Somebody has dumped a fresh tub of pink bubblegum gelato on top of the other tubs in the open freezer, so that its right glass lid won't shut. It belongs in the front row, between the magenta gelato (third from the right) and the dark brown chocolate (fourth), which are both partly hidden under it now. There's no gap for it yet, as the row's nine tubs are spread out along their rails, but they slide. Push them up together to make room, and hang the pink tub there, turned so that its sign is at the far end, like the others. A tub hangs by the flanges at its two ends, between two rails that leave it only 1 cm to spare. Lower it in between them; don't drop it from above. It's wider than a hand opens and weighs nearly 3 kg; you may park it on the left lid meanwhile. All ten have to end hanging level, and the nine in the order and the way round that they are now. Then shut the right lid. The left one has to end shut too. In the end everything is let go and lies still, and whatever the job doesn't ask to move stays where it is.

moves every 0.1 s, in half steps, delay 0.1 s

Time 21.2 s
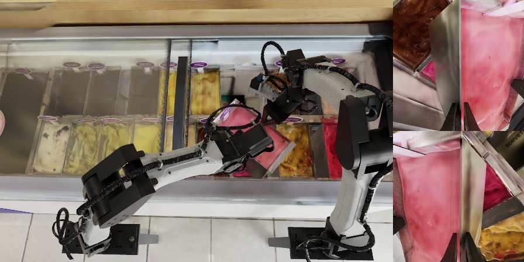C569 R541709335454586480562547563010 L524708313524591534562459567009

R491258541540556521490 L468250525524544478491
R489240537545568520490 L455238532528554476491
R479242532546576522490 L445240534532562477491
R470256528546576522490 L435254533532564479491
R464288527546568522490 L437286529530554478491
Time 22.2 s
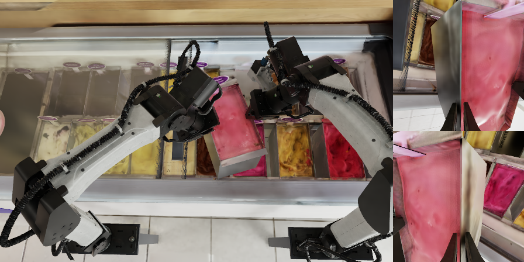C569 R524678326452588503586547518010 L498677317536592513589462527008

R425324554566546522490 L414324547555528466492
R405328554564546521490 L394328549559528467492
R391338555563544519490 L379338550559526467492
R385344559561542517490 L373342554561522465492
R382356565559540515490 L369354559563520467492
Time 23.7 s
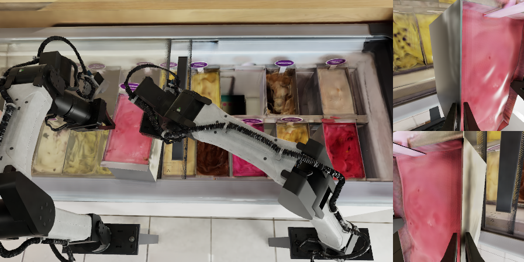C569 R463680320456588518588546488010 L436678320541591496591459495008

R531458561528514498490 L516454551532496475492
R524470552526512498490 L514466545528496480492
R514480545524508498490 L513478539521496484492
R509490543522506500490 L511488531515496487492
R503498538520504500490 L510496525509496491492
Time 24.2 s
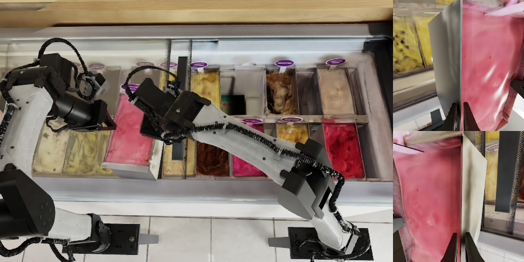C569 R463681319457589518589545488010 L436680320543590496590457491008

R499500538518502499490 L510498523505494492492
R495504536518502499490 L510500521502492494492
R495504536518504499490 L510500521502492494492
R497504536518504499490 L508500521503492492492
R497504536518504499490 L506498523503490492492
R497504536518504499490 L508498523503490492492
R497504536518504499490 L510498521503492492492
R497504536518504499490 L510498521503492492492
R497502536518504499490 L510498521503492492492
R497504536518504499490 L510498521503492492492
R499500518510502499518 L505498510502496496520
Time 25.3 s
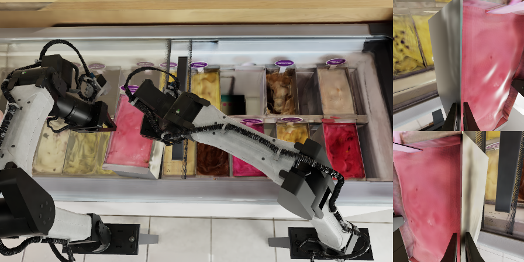C569 R463681319457589517589545489010 L436681319542591496590457490008

R500498500500500500518 L500498500500500500520
R504480504502502498516 L502496500500500498516
R511452537518508497500 L503492492
R513428557528512496500 L505492492
R514410571536514497500 L505490492
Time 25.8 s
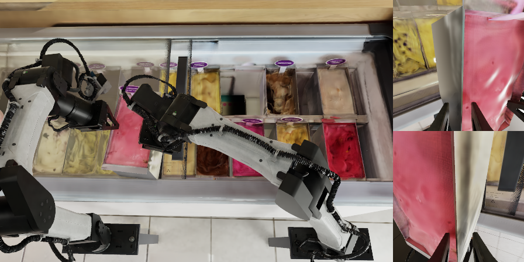C569 R462681308456590498589543487028 L435682321541591497590459490027

R533408583543516495500 L505490492
R555420587545518490500 L505490492
R599446590550518480495 L505492492
R630444597558516477495 L505492492
R670452606567514469490 L505492492
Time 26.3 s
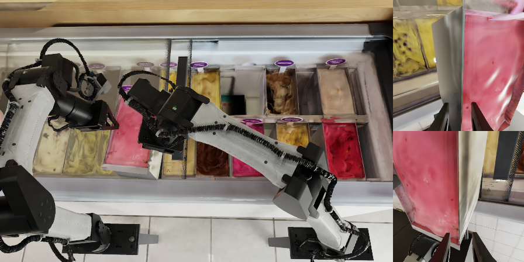C569 R469677305462593495592537487024 L435682321541591497590459490027

R693454620573512466492 L505492492
R690496626576506458491 L504492494
R680538627572502450495 L504492496
R662578628569496445494 L504492498
R647594635569492443500 L504492500
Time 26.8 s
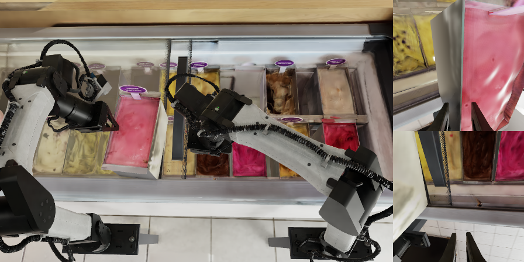C569 R502688306488599500599512491010 L435682320542591495590458491027

R641596640571490446500 L502492502
R637592644573488446500 L502494502
R633598645571486444500 L502494502
R629604643567486441500 L500494502
R611602638565486445492 L500496502
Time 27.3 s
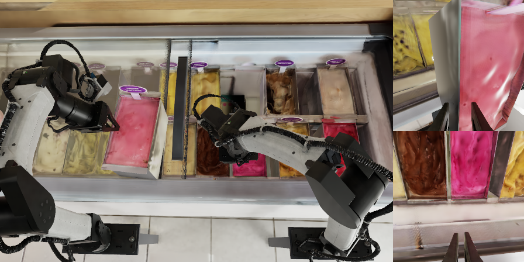C569 R525718310516599505599484500008 L436681320543590495590457491027

R595590632562488449492
R572570628562488457500
R556558623561490463500
R547534616559492469500
R543516612557494471500
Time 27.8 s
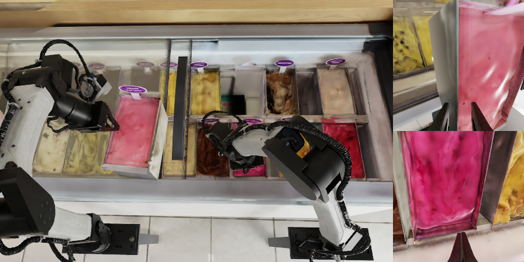C569 R535742313532594510594467505000 L436681320543590496590457490027

R539488608554494474500
R535472605554494476500
R534460603552494478500
R536460599550496478500
R538460595548496476500
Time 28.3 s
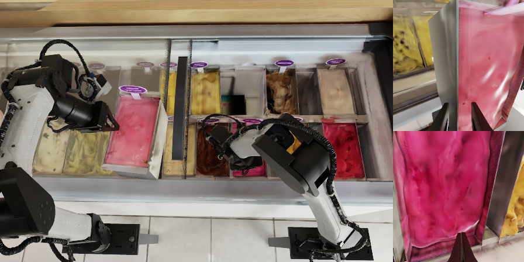C569 R535746314532594513594467505000 L436681320543590496590457490027

R538460593548496476500
R537460587546496476500
R532462577542496477500
R527464562536496477500
R526466550532498479500
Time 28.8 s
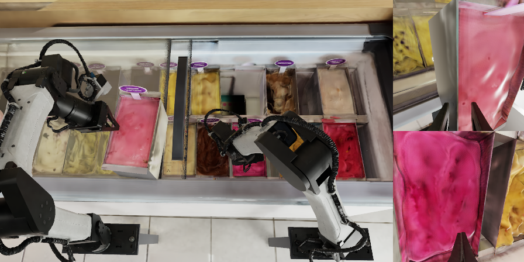C569 R537745321534592522594465502000 L436681320543590496590457490027

R527468540526498480500
R523470532522500482500
R522472526519500484500
R518476522515500487500
R515480517513500489500
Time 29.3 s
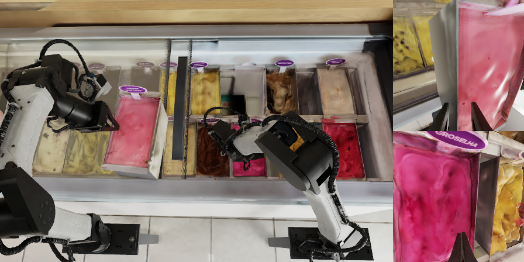C569 R538743324538588529592460500000 L436681320543590496590457490027

R511488511509500493500
R508494505504500494500
R504498500
hold
hold
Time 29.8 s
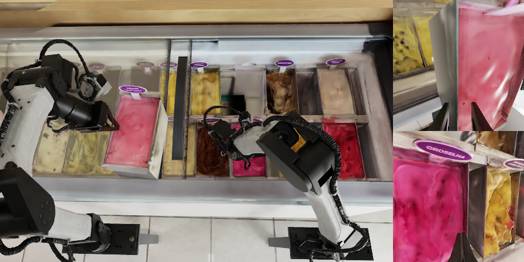C569 R540741326542585533590456499000 L436681320543590496590457490027

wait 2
R500520498
R500538498
R502556498
R509574493
R515582489494500498500
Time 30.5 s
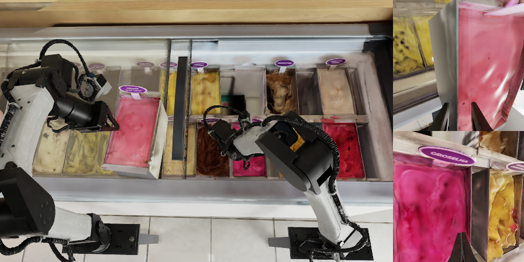C569 R539744327540585535591458498000 L436681320543590496590457490027

R517578489494500498500
R517566493
R517558493
R519548492
R523542488494498498500
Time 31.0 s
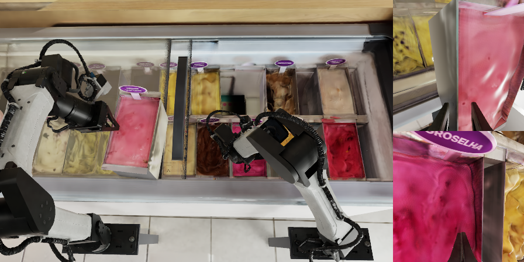C569 R541752327540585535591458497000 L436681320543590496590457490027

R525536488494498498500
R525532486494498496500
R532528483493500493500
R540526479491500489500
R546524476489500487500
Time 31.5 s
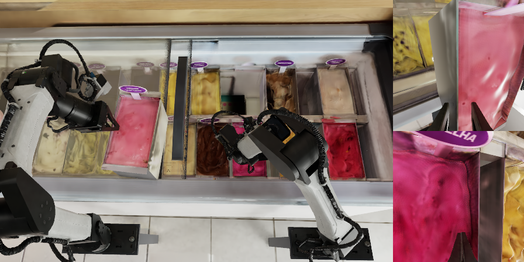C569 R545754327541585534590458497000 L436681320543590496590457490027

R548522476487500483500
R550520472488500481500
R563518467486502477500
R573518462484502475500
R586516457482504470500
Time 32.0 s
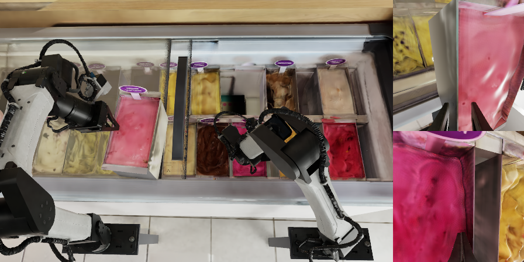C569 R546754326541585534590457497000 L436681320543590496590457490027

R598512456482504470500
R608510457482504470500
R614506455480504470500
R616504455480504470500
R608500455480502470500
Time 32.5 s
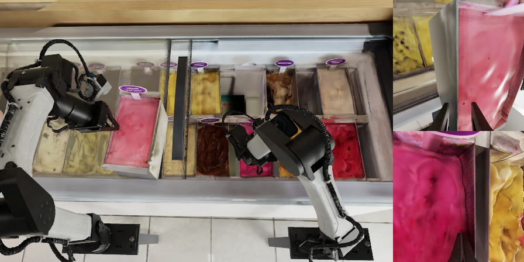C569 R555755326544584532589455496000 L436681320543590496590457490027

R600498454481502468500
R592496451481500466500
R601494448479502462500
R615492441477504458500
R628490436476508454500
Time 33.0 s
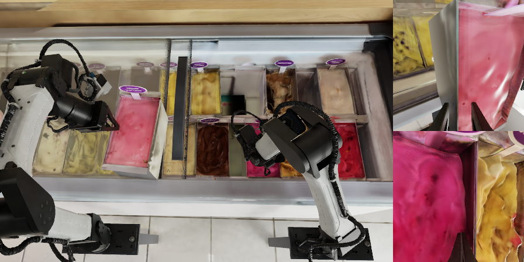C569 R558755325543585532590456498000 L436681320543590496590457490027

R640490435476508452500
R650490436476510452500
R654490434476510452500
R654490434476510452500
R648488430476508450500
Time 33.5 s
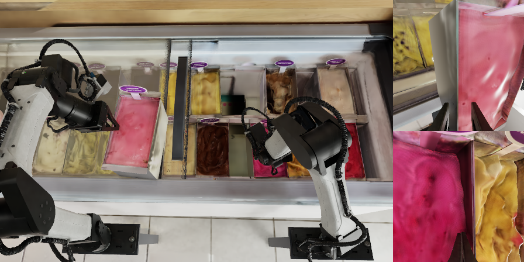C569 R566755325543585531590456496000 L436681320543590496590457490027

R643486425474508448500
R637482423472508446500
R635480419471508441500
R643476415471510439500
R654474410469514435500
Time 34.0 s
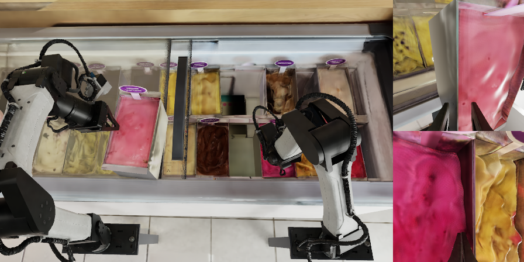C569 R571755325543584532589455497000 L436681320543590496590457490027

R666474411471516435500
R674472412471518435500
R676472414473520434500
R674472414473520434500
R665472415473518434500
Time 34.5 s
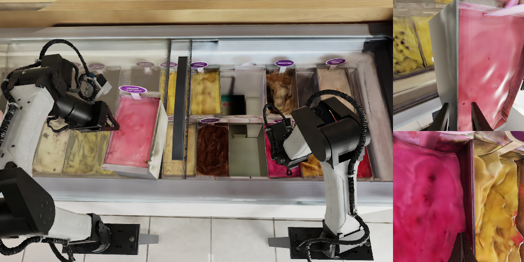C569 R578755325543585531590456496000 L436681320543590496590457490027

R655472418473518436500
R641472419475516438500
R629472420475516438500
R621472422475516440500
R617472421475518440500
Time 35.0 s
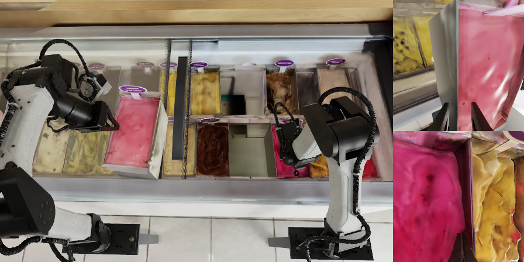C569 R583755324545584531589454496000 L436681320543590496590457490027

R617472421475518440500
R617472421475518440500
R617472421475518440500
R617472421475518440500
R575480446483512458500
R535488469490508475500
R509494485495504488500
R484498499498500498500
R482480497500498504500
R480460498499498510500
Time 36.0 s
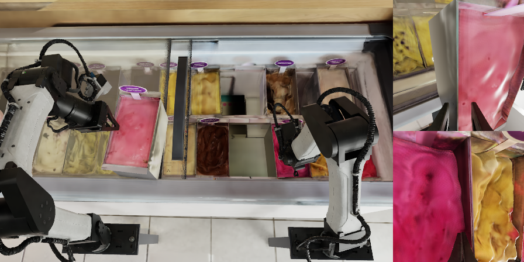C569 R583754324546583530588453496000 L436681320543590496590457490027

R464422499501496518514
R450400494498494528505
R415384483493494540505
R386380473488496547500
R359382460480498553508
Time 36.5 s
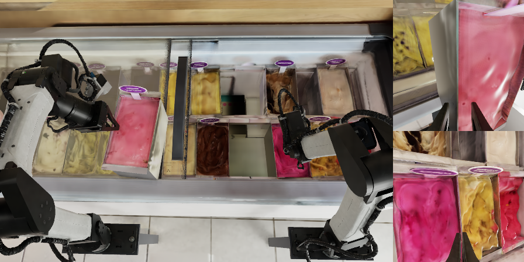C569 R573729328532586540594467494005 L436681320543590496590457490027

R348378463477500556505
R347374461475504556509
R349374455473506556506
R345382451471506554509
R341388451472506552506
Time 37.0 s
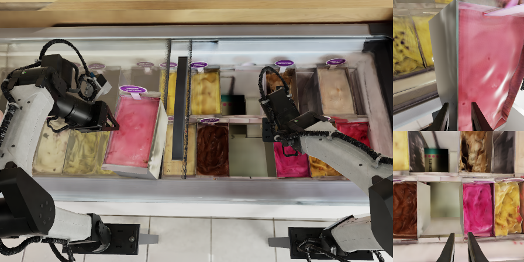C569 R544699328501592539600500497018 L436681320543590496590457490027

R336398450470506550509
R331404452470506546506
R329414456468506544508
R327428458467506539505
R329436458465506537508
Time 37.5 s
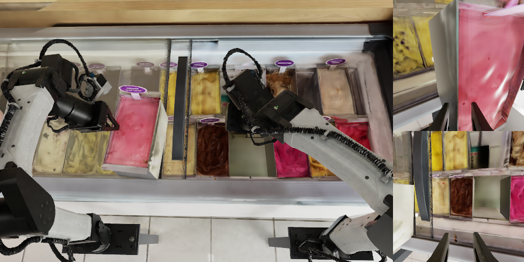C569 R511675324474591533596528496031 L436681320543590496590457490027

R329434460467506535506
R333456462471504530505
R338478465474504522500
R354512466477502512500
R366532471479502506500
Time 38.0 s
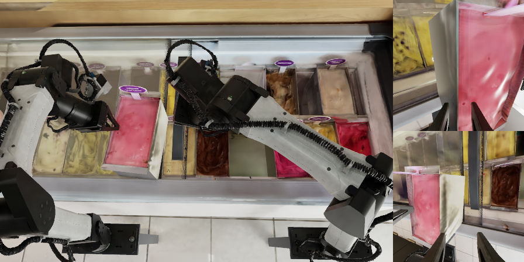C569 R480662321458587527589545492038 L436681320543590496590457490027

R400538476482500503500
R423532480484500501500
R455524482488500499500
R471520486490500499500
R481522484490498499500
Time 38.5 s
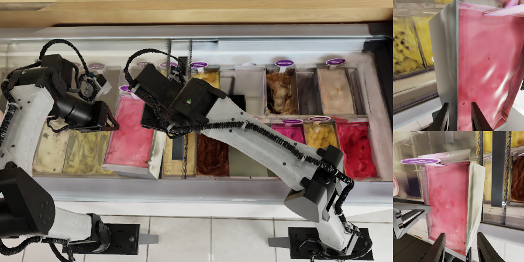C569 R468664319458587524588546489038 L436681320543590496590457490027

R481522486492498499500
R479520488492496499500
R479520488492496499500
R481518488492496499500
R487514487494496502500
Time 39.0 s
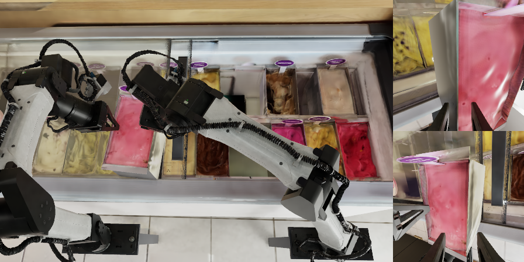C569 R466666319459588523589544488038 L436681320543590496590457490027

R491506489
R495500494
hold
hold
hold
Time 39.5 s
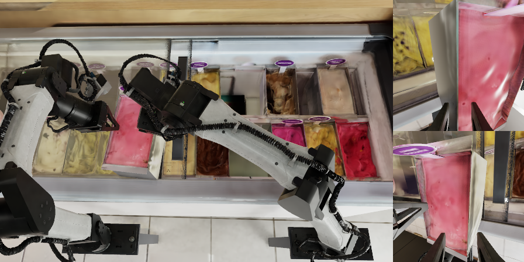C569 R465667318458589520589545488038 L436681320543590496590457490027

hold
hold
R498496504
R498492504
R498492504
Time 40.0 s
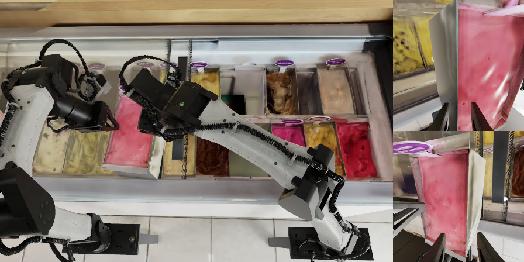C569 R466668318459589520589544488038 L436681320543590496590457490027

R498492504
R500492502
R500492502
R500494502
R502494500
R502494500
R498508502500502500500
R496524504500504500500
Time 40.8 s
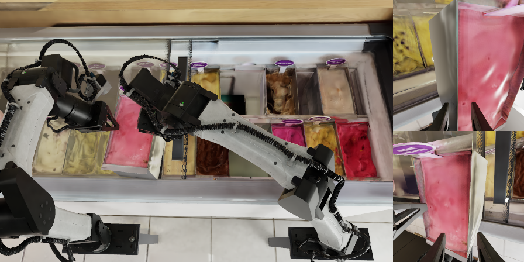C569 R465668318458588520589545488038 L436681320543590496590457490027

R494540503
R492550503
R490540503
R488530505503502506500
R486516505505502506500
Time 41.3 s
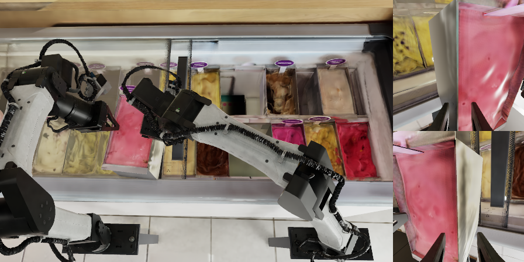C569 R465680318461590518590542486038 L436681320543590496590457490027

R486506503505502506500
R486496503505502506491
R490496501504502504491
R494494502504502502494
R498494502
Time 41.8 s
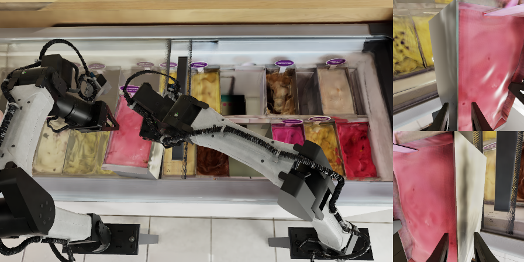C569 R463682318459589520589544486030 L436681320543590496590457490027

R500496500
R500496500
R500496500
R502496500
R502496500
R504496502
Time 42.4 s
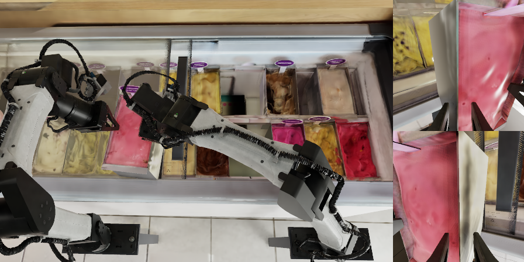C569 R463682318458589520589545486030 L436681320543590496590457490027

R502496502
R502496502
R502496502
R500496500
hold
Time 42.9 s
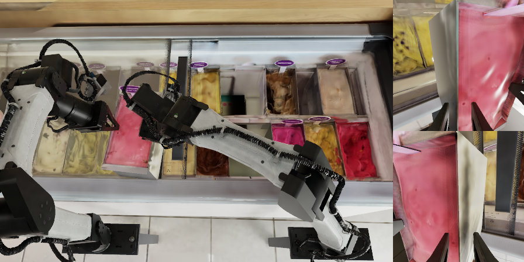C569 R463681318459589521588545486030 L436681320543590496590457490027

hold
hold
R500500500500500500492 L500504500500500500494
R500500500500500500492 L500508500500500500494
R500500500500500500474 L500508500500500500475
R500500500500500500477 L500506500500500500478
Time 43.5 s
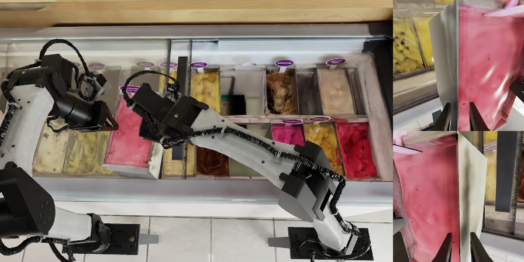C569 R463681318458588521588545487010 L436681320542591497590458490007

R500502500500500500490 L500506498498500500493
R500502500498500500490 L502506498498500500493
R500502500498500500490 L502506498498500500493
R508488505500502502490 L504492504502498496493
R513476509502504502490 L503480510508496495493
R519464514504506502490 L503468514513494491493
R525450514506508502490 L504456520517494489493
R531440517508510503490 L506442527521492486493
R536426521510512503490 L506430531527492484493
R541410517514512503490 L508412529534492483493
R543392516518512503490 L512396529538492481493
R551368514526512502490 L520372528546492482493
R557346511532512503490 L526350524554492480493
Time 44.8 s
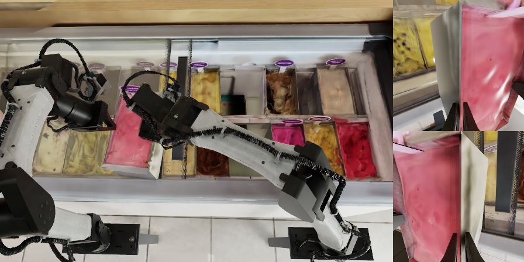C569 R463681318459588522589544487010 L436681320542591497590458489007

R577338512532512505490 L546342524554490478493
R595338516530510506490 L564342525552490476493
R618354524525508510491 L592358532544488476493
R636372533523508512491 L611376537540488475493
R649384544523504516491 L627386545536484477493
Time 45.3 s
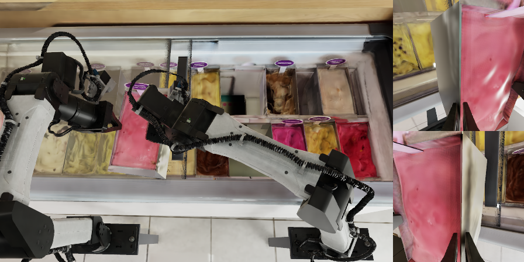C569 R474672315462588526590542490009 L447672317543590502590458487007

R650386554525500518491 L632388549536480477493
R647386562528498522491 L630388549536476479493
R641386566530498523491 L628388551534476479493
R637396567532498523491 L624400550530476480493
R635408571534498523491 L624416548524478482493
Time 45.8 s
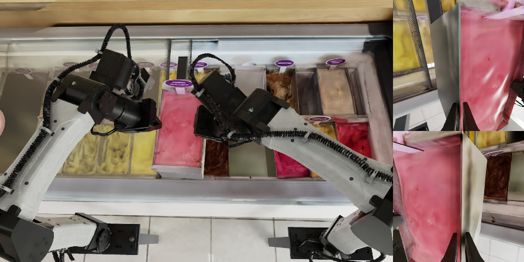C569 R501669316459589521590543494009 L473668317544590506590456493007

R633426571532500521491 L620438548517482483493
R624438572530500521491 L614452548513482483493
R614450576531502519491 L602464549509484485493
R606458577533502519491 L594472548507484487493
R602466577531502519491 L588482547505486488493
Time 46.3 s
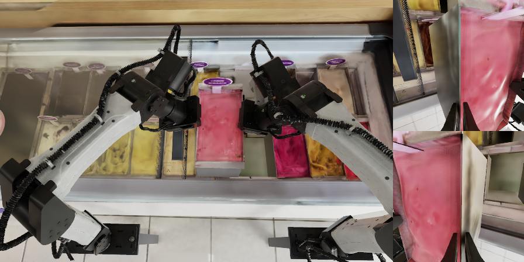C569 R525677320458589514590544494009 L497676319544590502590456499007

R598472578531502519491 L582488547505488490493
R594476580531504519491 L578492549503488490493
R592484582531504519491 L574500548500488494493
R579494583526502520491 L560508547496486496493
R569502584524500520491 L546518546494484498493
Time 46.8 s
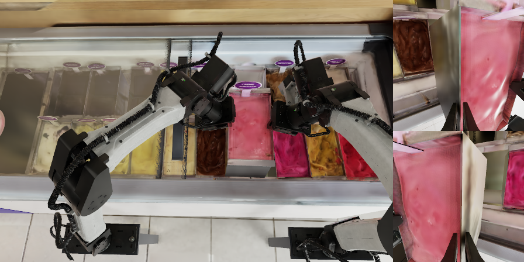C569 R545688323459591511590542491009 L517688323545589498589455499007

R545508584522500522491 L522524544492484499493
R529510583522500522491 L504524545492484501493
R516506580520502522491 L491520541492486501493
R508502579520504522491 L483516541492486501493
R504490577522504522491 L479504538492488499493
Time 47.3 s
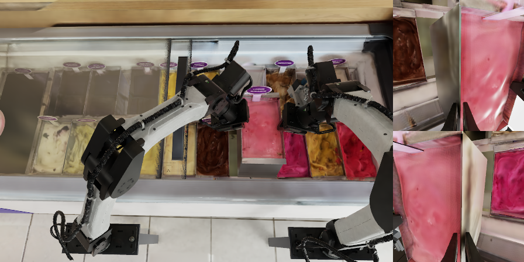C569 R551702327459591505590542490009 L524701327544589493590456504007

R504480573522506522491 L477494536494490500493
R505464567524506522491 L479478532496490498493
R505452563524508522491 L478466528498490498493
R505446559524508522491 L478462526498490498493
R505446559522508522491 L478460524496490498493
